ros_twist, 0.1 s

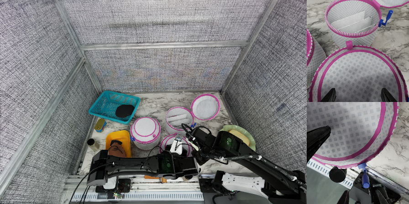R 104 -162 216, 13 12 -99, 53 -85 -3, 28. L 150 -62 211, 75 -25 -61, -28 -96 4, 56. Camera -104 47 903, 64 2 -77, 0 -100 -2

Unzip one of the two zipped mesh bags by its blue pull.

right_twist: {linear: {x: 0.002, y: -0.004, z: 0.001}, angular: {x: 0.02, y: -0.03, z: 0.01}}
right_gripper: {position: 0.028}
left_twist: {linear: {x: -0.004, y: 0.000, z: 0.003}, angular: {x: 0.00, y: 0.00, z: 0.00}}
left_gripper: {position: 0.056}
